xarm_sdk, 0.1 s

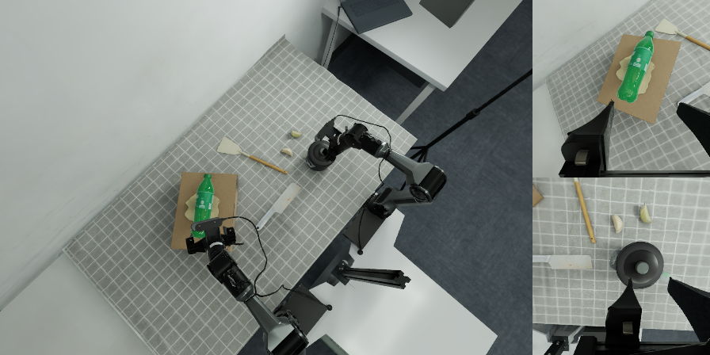R 289 -300 169, 23 0 -97, 6 -100 2, 58. L 389 244 262, 54 -10 -83, -51 -83 -23, 100. Camera 184 188 1273, 18 -20 -96, -74 -67 0
right.set_servo_cartesian([288.8, -300.0, 169.1, 179.0, -13.3, 3.9])
right.set_gripper_position(493)
left.set_servo_cartesian([389.5, 244.1, 261.6, -164.3, -30.0, -39.8])
left.set_gripper_position(850)

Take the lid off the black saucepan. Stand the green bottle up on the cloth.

right.set_servo_cartesian([301.2, -297.8, 162.3, 179.3, -8.6, 5.9])
right.set_gripper_position(486)
left.set_servo_cartesian([425.6, 227.8, 243.5, -164.9, -25.4, -46.0])
left.set_gripper_position(810)
